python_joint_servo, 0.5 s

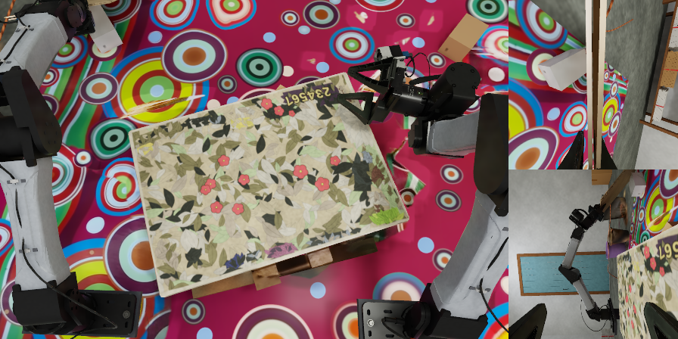R joints -5 130 57 71 -81 90, 433 -183 323, 24 97 -1, -2 0 -100, 92. L joints 7 154 132 -19 -14 -94, 675 433 256, 69 32 -64, 64 15 76, 12. Camera 50 -21 938, 32 2 -95, 3 -100 -2
right.servo_j([-0.091, 2.269, 1.001, 1.242, -1.420, 1.569])
right.gripper.move(0.092)
left.servo_j([0.123, 2.694, 2.301, -0.329, -0.238, -1.639])
left.gripper.move(0.012)

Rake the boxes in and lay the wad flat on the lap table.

left.servo_j([0.106, 2.293, 1.630, -0.170, -0.254, -1.658])
left.gripper.move(0.000)
